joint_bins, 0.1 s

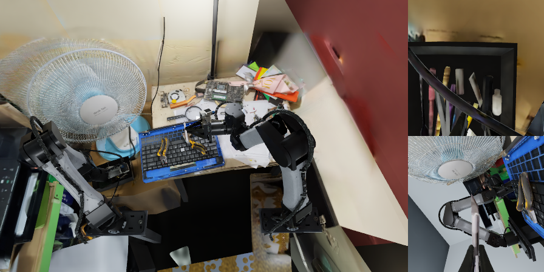R joints 31 118 50 59 -59 105, 312 49 121, -1 100 -8, -38 -7 -92, 7. L joints 37 133 39 5 20 110, 230 411 -170, 21 -27 -94, -94 -32 -12, 21. Camera -122 -22 888, 47 1 -88, -1 -100 -2

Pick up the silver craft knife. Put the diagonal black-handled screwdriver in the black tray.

128 128 128 127 128 127 2 129 124 127 124 128 129 55
